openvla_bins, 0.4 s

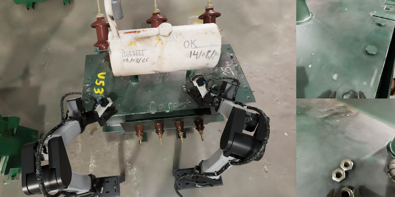R 221 -34 875, -66 -33 68, 69 -64 35, 21. L -168 56 833, 76 -24 60, 53 76 -37, 24. Camera 803, -1 -38 -92

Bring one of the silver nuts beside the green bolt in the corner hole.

127 127 130 127 130 128 42 128 128 126 130 132 129 38
